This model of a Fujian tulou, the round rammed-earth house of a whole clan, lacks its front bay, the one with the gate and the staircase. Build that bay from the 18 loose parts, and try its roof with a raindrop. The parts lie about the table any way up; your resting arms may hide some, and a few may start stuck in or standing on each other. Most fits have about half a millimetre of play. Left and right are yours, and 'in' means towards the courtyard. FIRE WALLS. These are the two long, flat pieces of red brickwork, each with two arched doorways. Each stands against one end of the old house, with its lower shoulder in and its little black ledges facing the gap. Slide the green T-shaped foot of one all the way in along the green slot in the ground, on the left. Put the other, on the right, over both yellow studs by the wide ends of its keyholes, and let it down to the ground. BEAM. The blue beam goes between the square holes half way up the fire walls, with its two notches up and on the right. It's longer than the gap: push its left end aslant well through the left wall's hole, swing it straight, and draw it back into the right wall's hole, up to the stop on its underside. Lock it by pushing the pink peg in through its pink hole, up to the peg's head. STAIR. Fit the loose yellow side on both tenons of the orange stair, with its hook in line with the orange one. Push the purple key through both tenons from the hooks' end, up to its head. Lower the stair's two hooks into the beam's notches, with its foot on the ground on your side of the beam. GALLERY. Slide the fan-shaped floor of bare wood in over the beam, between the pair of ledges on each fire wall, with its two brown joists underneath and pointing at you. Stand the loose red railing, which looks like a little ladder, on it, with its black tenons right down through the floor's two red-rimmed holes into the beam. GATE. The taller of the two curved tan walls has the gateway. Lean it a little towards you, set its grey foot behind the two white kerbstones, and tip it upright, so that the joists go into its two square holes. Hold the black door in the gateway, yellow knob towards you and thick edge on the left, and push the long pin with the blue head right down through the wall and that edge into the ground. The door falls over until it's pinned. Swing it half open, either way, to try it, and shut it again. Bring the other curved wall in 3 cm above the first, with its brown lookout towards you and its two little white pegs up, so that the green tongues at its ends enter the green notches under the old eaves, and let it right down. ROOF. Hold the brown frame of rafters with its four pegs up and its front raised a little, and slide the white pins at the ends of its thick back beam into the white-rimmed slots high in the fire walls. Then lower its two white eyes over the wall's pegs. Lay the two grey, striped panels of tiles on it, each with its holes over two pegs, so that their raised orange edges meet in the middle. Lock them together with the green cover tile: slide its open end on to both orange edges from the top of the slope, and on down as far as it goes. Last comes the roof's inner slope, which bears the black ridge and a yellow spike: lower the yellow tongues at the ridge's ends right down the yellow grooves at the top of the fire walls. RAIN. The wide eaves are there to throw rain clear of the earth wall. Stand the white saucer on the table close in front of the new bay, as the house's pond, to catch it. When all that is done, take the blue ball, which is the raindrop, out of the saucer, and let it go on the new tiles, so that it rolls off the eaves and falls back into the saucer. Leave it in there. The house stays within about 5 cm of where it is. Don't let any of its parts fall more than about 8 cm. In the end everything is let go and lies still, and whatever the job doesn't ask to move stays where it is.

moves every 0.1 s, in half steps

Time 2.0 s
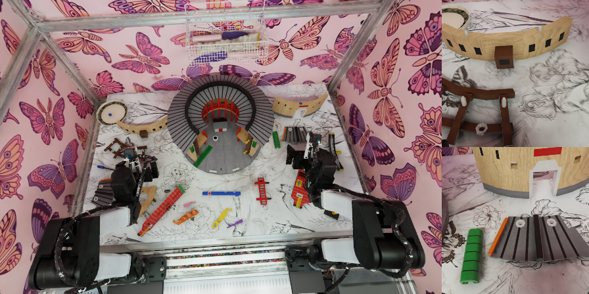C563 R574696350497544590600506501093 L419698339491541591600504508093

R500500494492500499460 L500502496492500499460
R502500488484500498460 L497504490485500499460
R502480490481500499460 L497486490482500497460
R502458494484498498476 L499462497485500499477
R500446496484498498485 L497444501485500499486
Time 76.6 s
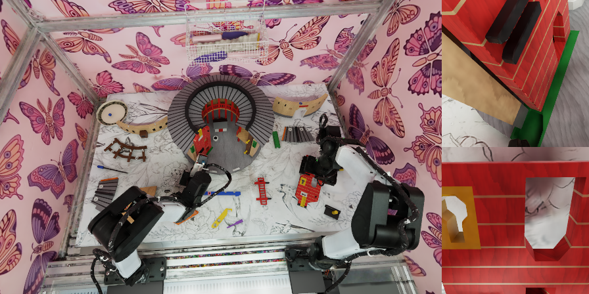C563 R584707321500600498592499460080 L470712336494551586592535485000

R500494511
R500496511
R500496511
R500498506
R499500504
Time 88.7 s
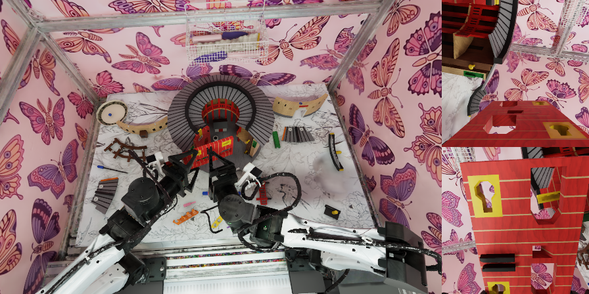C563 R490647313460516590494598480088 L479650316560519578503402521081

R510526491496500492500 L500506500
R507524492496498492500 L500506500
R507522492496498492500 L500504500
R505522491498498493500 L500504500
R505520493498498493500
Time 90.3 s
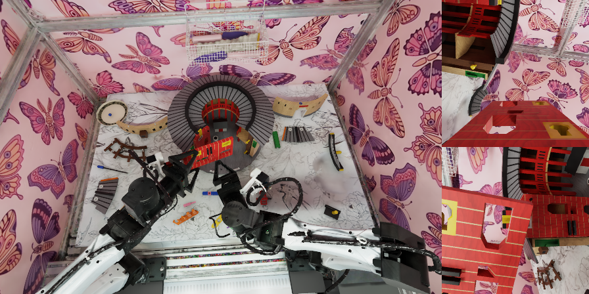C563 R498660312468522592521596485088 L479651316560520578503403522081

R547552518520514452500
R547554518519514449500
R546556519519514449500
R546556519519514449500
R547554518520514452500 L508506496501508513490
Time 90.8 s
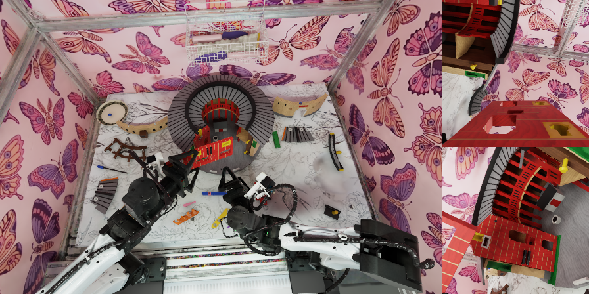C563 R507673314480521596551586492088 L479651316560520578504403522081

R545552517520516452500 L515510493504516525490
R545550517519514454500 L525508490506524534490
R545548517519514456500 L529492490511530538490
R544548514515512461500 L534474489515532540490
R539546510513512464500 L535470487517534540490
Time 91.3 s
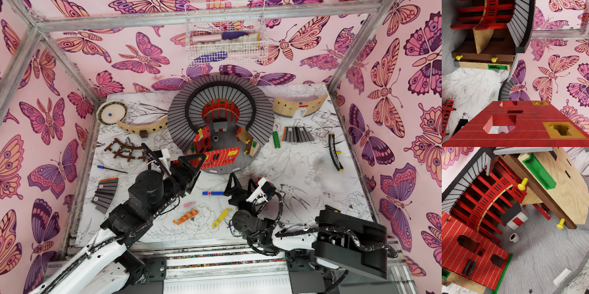C563 R515687315492517598575566495088 L483654315564532570528406518081

R533536510511510472500 L537474488519536541490
R529532509509508476500 L535482487516536542490
R520512510507508488500 L534488496518536543490
R512502509507506494500 L534490500519536541490
R508496507504504500500 L530502516519536541490
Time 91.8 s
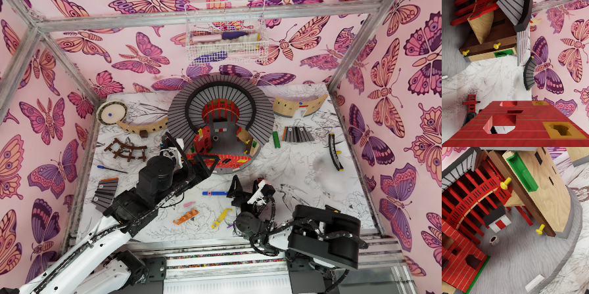C563 R519692316496514599583556496088 L490652315568544559554416501081

R506500507 L529512526519536541490
R509504505 L528522534519536541490
R507506505 L524526539519534541490
R507508505 L520526544517534540490
R504506501 L519524546517534540490
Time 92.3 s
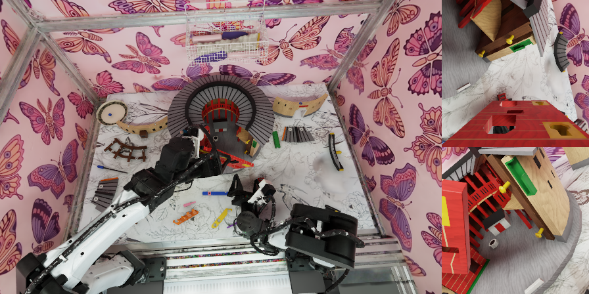C563 R519692316497513599583556495088 L496661322566559548573434482081

L521524546517534540490
L521528542517534540490
L518532543516534542490
L516534542515532544490
L515534544515532544490
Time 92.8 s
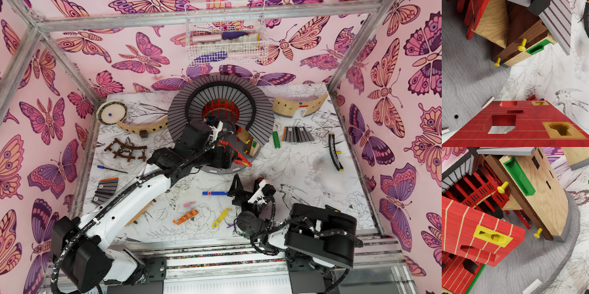C563 R520692316497513599583556495088 L502669331558571540581456461081

L515536546515532544490
L516536542513532545490
L517538540513532545490
L515538540511532545490
L512536537510528542490
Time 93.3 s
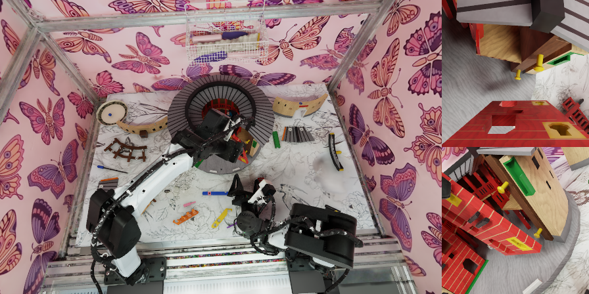C563 R520692316497513599583556495088 L507676341546581536579481442081

L504526525507520533490
L502520518505516526490
L503514514505512521490
L509510521504510517490
L508510518503508514490
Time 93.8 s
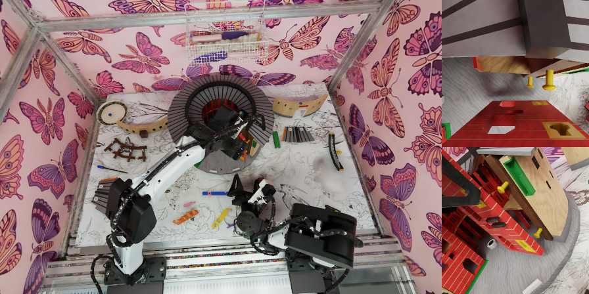C563 R520692316497513599583556495088 L510680345539585535574494433081

L506510513501506513490
L502510511501506513490
L504508512502506511490
L506510513502506511490
L505510510500506511490
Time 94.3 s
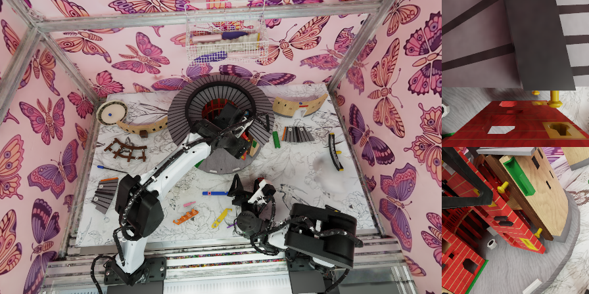C563 R520692316497513599583556495088 L512682348536586536571500430081

L502508507499504508490
L499504504498502506490
L496502500
hold
hold
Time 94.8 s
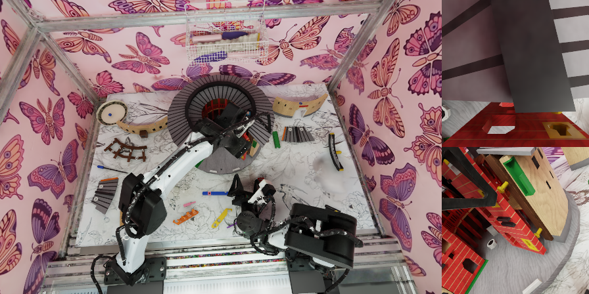C563 R520692316497513599583556495088 L512683348535587535570501428081

hold
hold
hold
hold
hold
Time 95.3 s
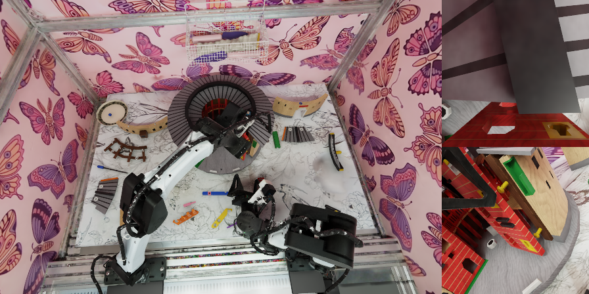C563 R520692316497513599583555495088 L512683348534588534570501428081

hold
hold
hold
hold
L499500502500498500490
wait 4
L501500503
L500500504
L504500506
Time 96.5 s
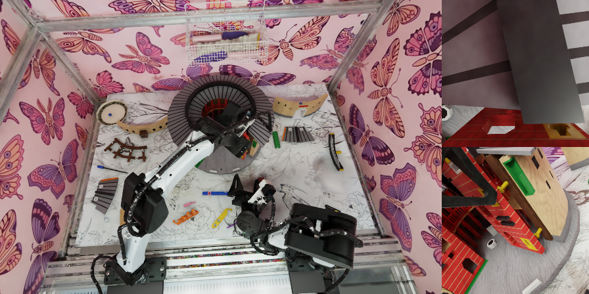C563 R520692316497513599583555495088 L512683349533588535570502429081

L505500504
L505500504
hold
hold
hold
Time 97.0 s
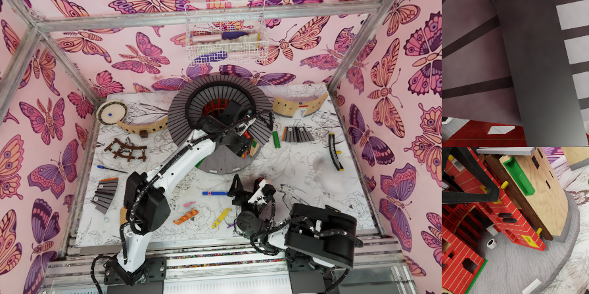C563 R520692316497513599583555495088 L513683350533588535570502429081

hold
L500500500
hold
L502500501
hold
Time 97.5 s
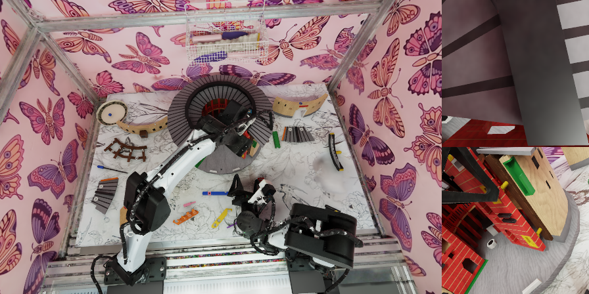C563 R520692316497513599583555495088 L513683350533588535570501429081

L502502501
L501500503
hold
hold
L502500501
hold
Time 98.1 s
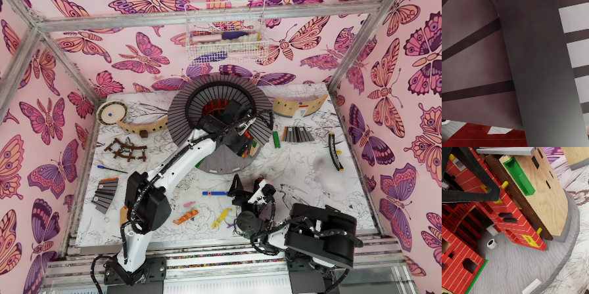C563 R520692316497513599583555495088 L513683350533588535570501429081

hold
hold
L502500501
hold
L503500503
hold
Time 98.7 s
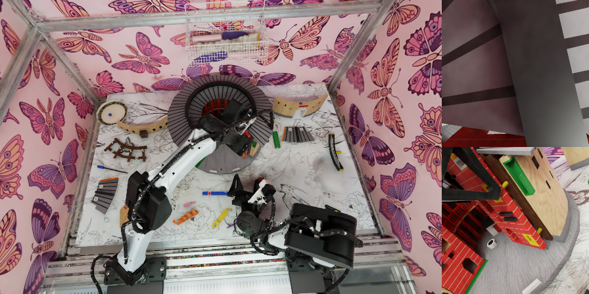C563 R520692316497513599583555495088 L513683351533588535570501429081

hold
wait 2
L502500501
L504500501
L503500503
L505500504
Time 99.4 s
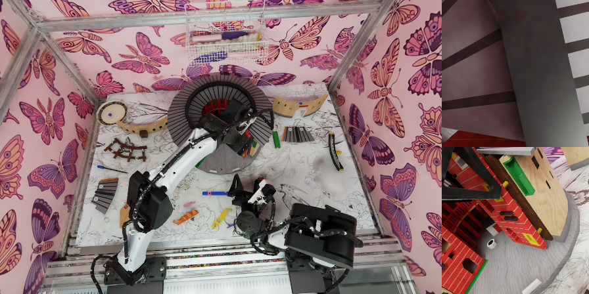C563 R520692316497513599583555495088 L514683351533588534570501429081

L505500504
L507500505
L506500507
L508500507
L508500507
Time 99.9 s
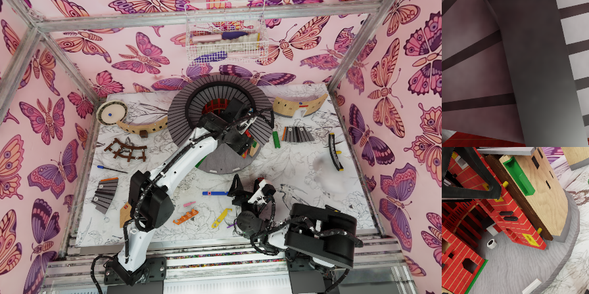C563 R520692316497513599583555495088 L514683351532589533570501429081

L508500507
L508500507
L508500507
L508500507
L508500507
L508500507
L506500507
L504500508
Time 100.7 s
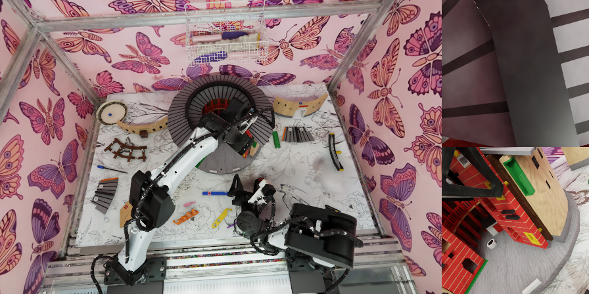C563 R520692316497513599583555495088 L514683351533588533570501429081

L502500505
L502500505
L502500505
L500500504
L500500504
L500500504
L500500504
L500500504
L500500504
hold
L500500504
L502500505503498499490
hold
L492500488
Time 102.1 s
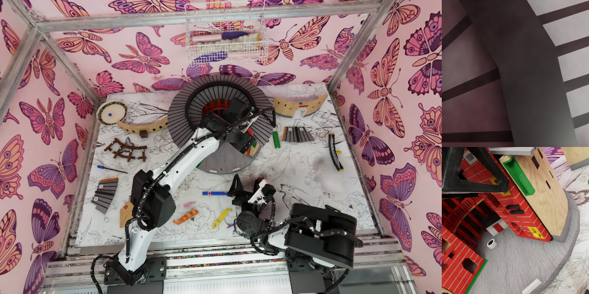C563 R520692316497513599583555495088 L516683353534587537571502429081

L492500488
L493500489
L495500490
L496500492
L496500494
L498498495
L500498496
L499498497
L501498498
L502498501
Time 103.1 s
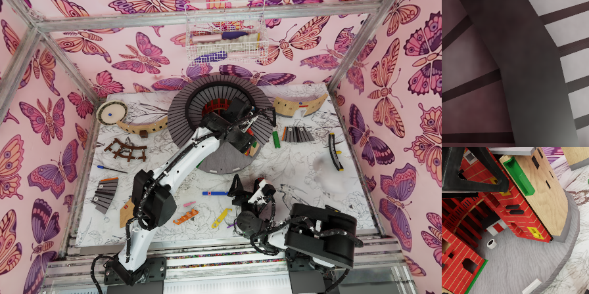C563 R520692316497513599583555495088 L516683353534587536571502430081

L502500501
L504502501
L504504501
L504504501
L504508501
L504512501
L504516501
L502518501
L502522501
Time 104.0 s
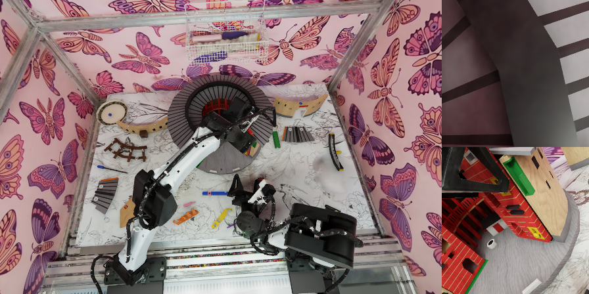C563 R520692316497513599583555495088 L516683353534587536571501430081

L500524500
L499528497
L495534496496500505490
L493532495495500507490
L494522493495500507490
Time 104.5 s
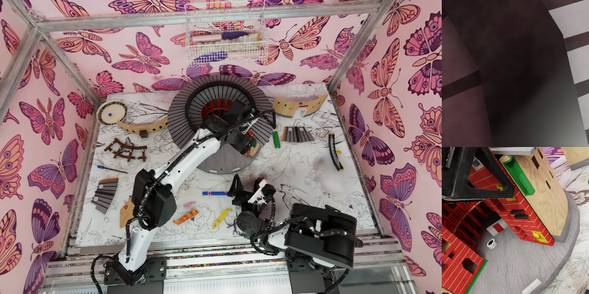C563 R520692316497513599583555495088 L516686353534587536571501429081

L494522493495500507490
L493522495495500507490
L491522495495500507490
L491522495495500507490
L494514498496500505490
L497508501499500502490
L499504502
L500502500
L502502501
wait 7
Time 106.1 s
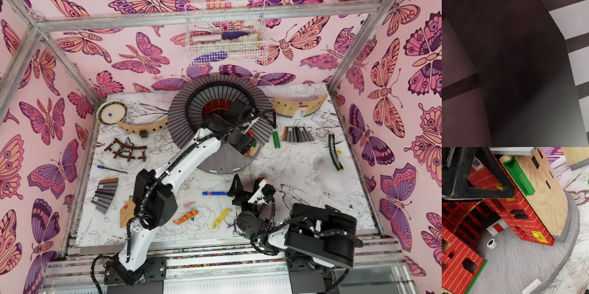C563 R520692316497513599583555495088 L516686353533588535571501429081

hold
hold
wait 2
L499502502503500499514
L499502502501500498508
L499502502501500498507
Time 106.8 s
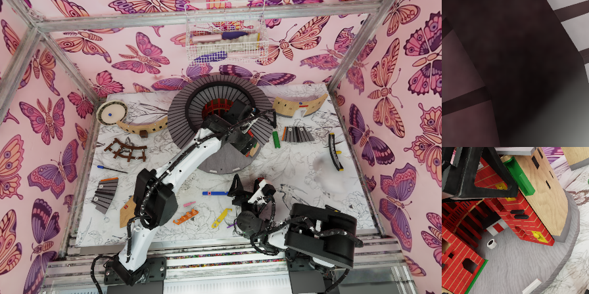C563 R520692316497513599583555495088 L516686354533587537571503430089

L499500491
L500494489
L500492489
L500490489
L499486491
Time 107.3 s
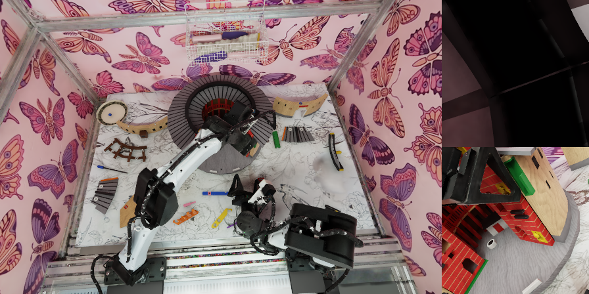C563 R520692316497513599583555495088 L516688354532587537571503430088

L499486491
L494480487496500500500
L489474485
L483462483
L481454482
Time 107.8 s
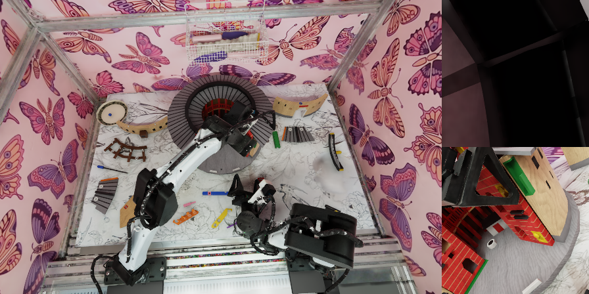C563 R520692316497513599583555495088 L515688352532589534571502430088

L479436482
L479422482
L483432487
L489446494
L494460500
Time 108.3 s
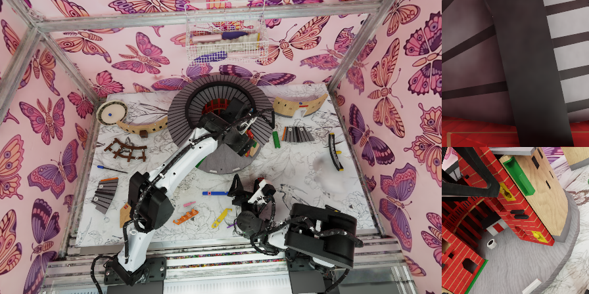C563 R520692316497513599583555495088 L513682350531589533571502430088

L496468500
L497468503
L499470504
L497476503
L497486503
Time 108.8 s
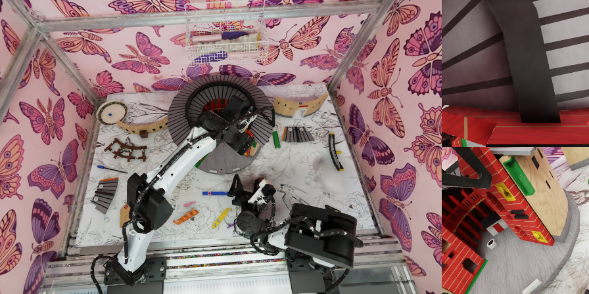C563 R520692316497513599583555495088 L513678350532588535571502430088

L497494501
hold
hold
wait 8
R516496502501498503500 L490504486499512504500
R533492502503496503500 L482504470500526506500
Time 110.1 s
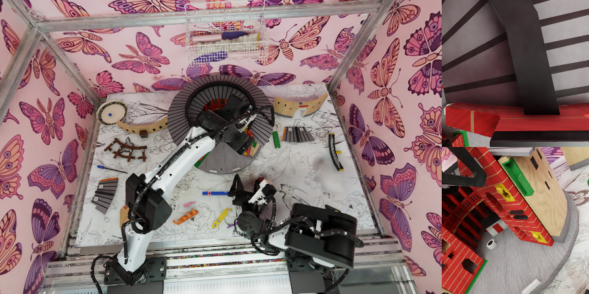C563 R521692316498513599583556495088 L512678349532588534570502428088

R558494505 L465508451498536510500
R568494506502496501500 L456506441498540510500
R568494506500496500500 L454510440501542509460
R563494504500496500500 L454520440501544509460
R533494502 L456538441501544509469
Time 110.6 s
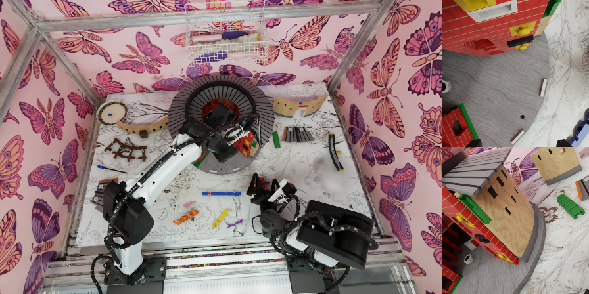C563 R538692317501514599583556492088 L502679337533591524551504414046

R508498501501492498500 L458550441499544508489
R491496501503492499500 L474538462500532504494
R491498501501494498500 L475540463500530504500
R492502499 L472542460502532505500
R494506500500496496500 L471542457500530506500
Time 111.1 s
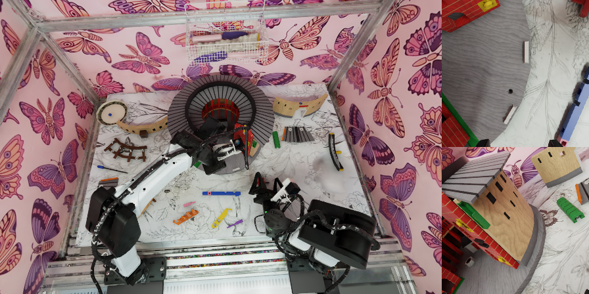C563 R538691318499513599582557494088 L495687327532593516533505406038

R496504499 L467546456500530506500
R498504499 L466548455498532506500
L461554449497532507500
L460552447495530507500
L465548451495526507500
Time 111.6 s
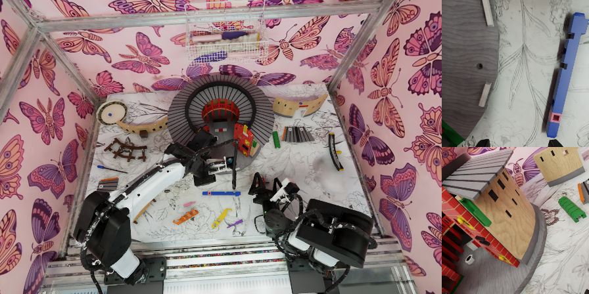C563 R538691318498513599583555495088 L487696318529595509516504401038

L468542454494522504500
L475536463494518504500
L478532466494516504500
L482528470495512502500
L482526470495510502500
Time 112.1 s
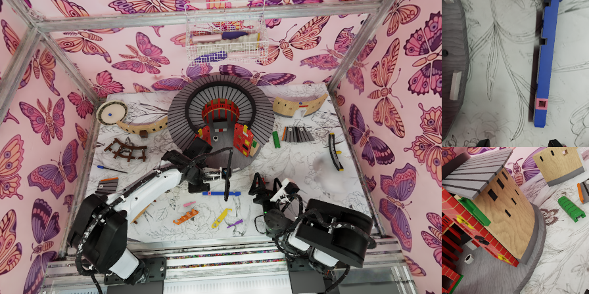C563 R538692317498513599583555495088 L483701313527596505506504400038

L483522472493508502500
L484520475493508502500
L486520475493508502500
L485522473492508504500
L485522473492508504500
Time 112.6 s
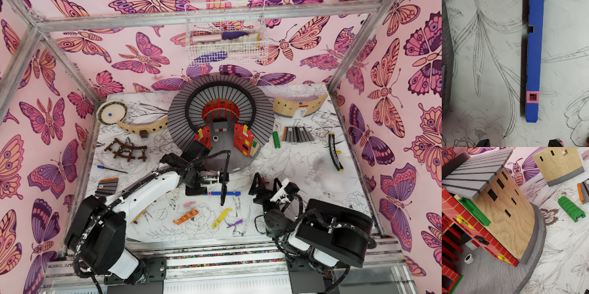C563 R538692317498513599583555495088 L481703311526596504502503400038

L488518476493506502500
L491516479493504502500
L493512485494502500500
L495512485494500500500
L493512485493500502500
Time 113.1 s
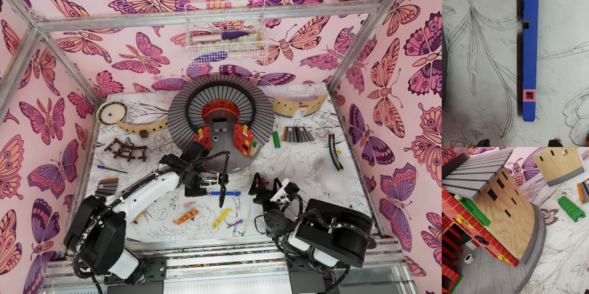C563 R538692317498513599583555495088 L481704310526597503500503400038

L494512483493500502500
L493510485493500502500
L496506488
L496504492
L498502495
